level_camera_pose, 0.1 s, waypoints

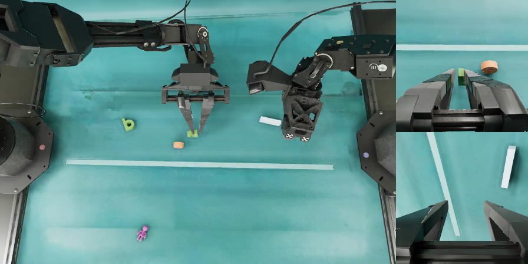R 196 611 178, -8 94 -34, 21 35 91, 36. L -9 639 188, 0 50 -86, -100 0 0, 6. Camera 692, -1 96 27, 100 1 0
R549653294492594466521535591036 L498660297500550414400500500006

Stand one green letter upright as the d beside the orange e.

R549653295492593465521536591037 L497661293499550413400499500000
